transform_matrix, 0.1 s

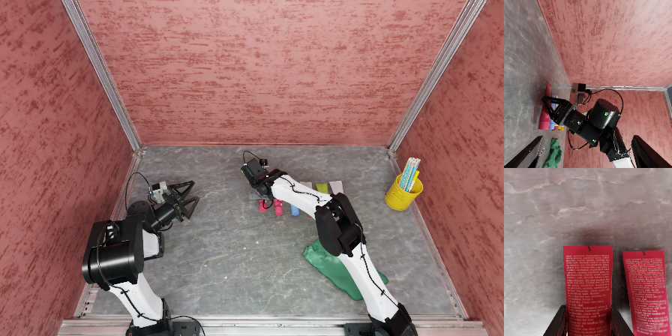R 481 20 33, 50 0 -86, 1 -100 0, 35. L 388 254 164, 74 -67 0, 2 2 100, 80. Camera -113 64 898, 64 0 -77, 0 -100 1
right matrix: 0.863 0.005 0.505 0.481 0.005 -1.000 0.002 0.020 0.505 0.001 -0.863 0.033; gripper: 0.035
left matrix: 0.673 0.024 0.739 0.388 0.739 0.023 -0.674 0.254 -0.033 0.999 -0.002 0.164; gripper: 0.080

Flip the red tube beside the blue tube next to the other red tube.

right matrix: 0.876 0.005 0.482 0.478 0.013 -1.000 -0.013 0.019 0.482 0.018 -0.876 0.019; gripper: 0.000
